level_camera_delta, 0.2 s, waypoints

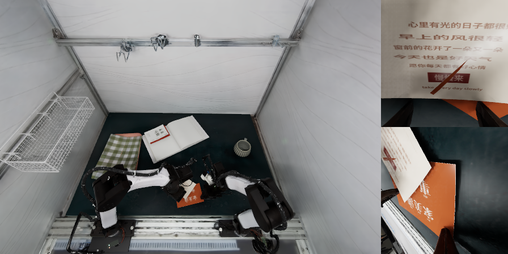R 67 902 248, -61 78 -17, 76 63 16, 0. L -88 901 266, -2 100 -3, 82 0 -58, 79. Camera 915, 0 78 63, 100 0 0

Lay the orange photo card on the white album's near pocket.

R502504502501500497500 L515505510501482499501
